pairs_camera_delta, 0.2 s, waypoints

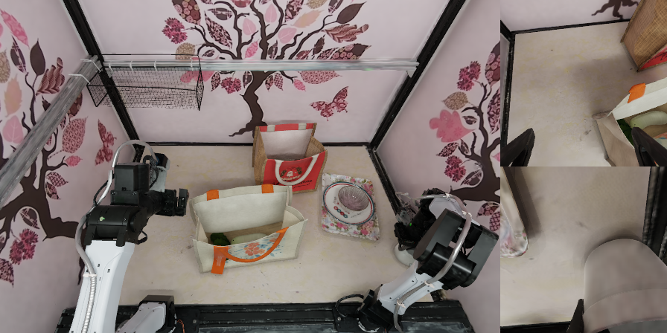R 525 280 866, -5 75 66, 98 16 -10, 7. L -226 76 696, 10 -10 99, 99 12 -8, 95. Camera 896, 2 -64 -77

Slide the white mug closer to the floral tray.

R: position x=+2 y=-1 z=+0 rotation rx=+0.0 ry=+0.4 rz=-0.3 grip=-7 | L: rotation rx=+0.1 ry=+0.0 rz=+0.0 grip=+1
